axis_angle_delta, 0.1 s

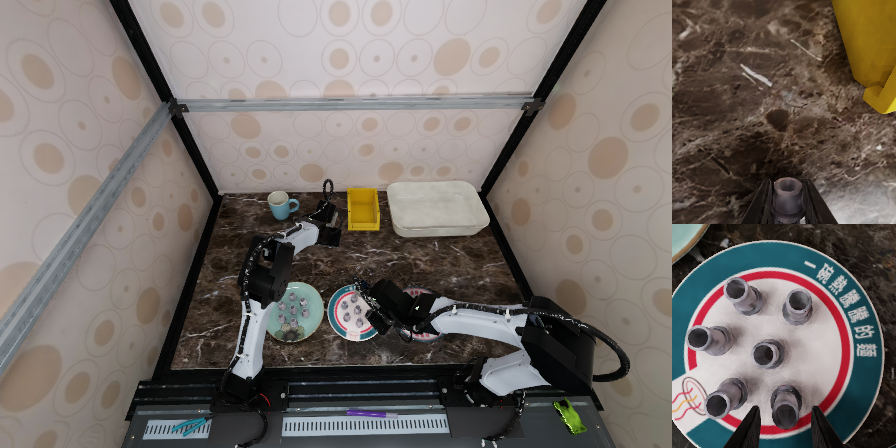R 206 -37 47, 35 37 -86, 73 -69 0, 34. L 505 81 20, 46 -24 -86, -28 -95 11, 22. Camera -107 76 877, 62 -1 -78, -2 -100 0

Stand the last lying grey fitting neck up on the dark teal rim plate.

right position: 0.1 0.0 2.3; rotation: 0.73 -0.69 0.00 4.9
left position: -1.2 -0.3 1.5; rotation: -0.83 0.54 0.16 2.6; gripper: 1.2
